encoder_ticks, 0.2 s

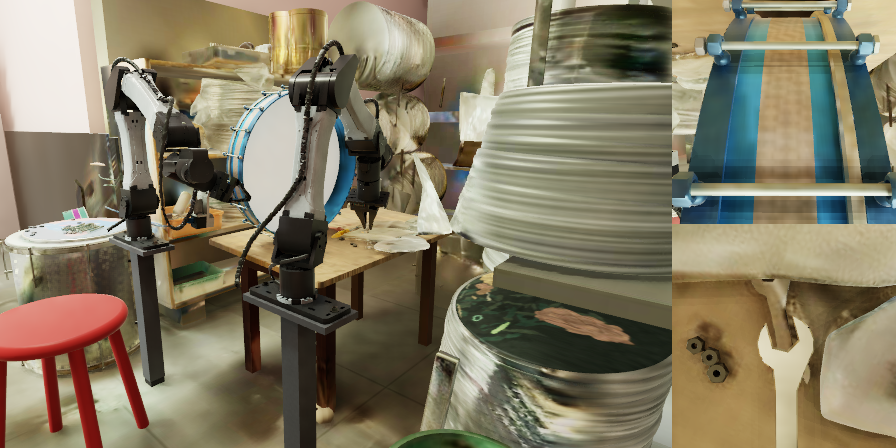R joints 16 105 71 -35 -7 -8, 386 -174 75, 30 22 -93, 45 -89 -6, 13. L joints -92 89 54 -54 -63 97, 143 51 160, 89 -4 -45, 8 99 7, 71. Camera -487 -828 325, 73 64 -22, 66 -75 0
2235,3245,2854,1646,1969,1954,13,1004,3056,2668,1434,1327,3147,71

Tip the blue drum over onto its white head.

2255,3305,2962,1648,2043,2136,0,1004,3054,2667,1435,1327,3148,30
